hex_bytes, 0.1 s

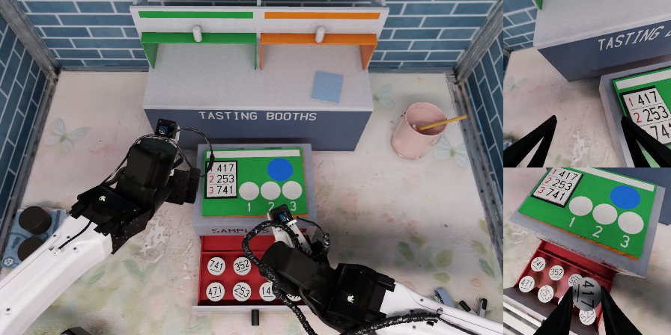R 55 727 194, -26 77 58, 91 0 41, 36. L -165 693 351, 8 71 70, 98 8 -19, 89. Camera 867, -1 89 45, 100 1 0

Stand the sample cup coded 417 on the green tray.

89B7D27C67F17FD80BAD18097F58008068077F80B3
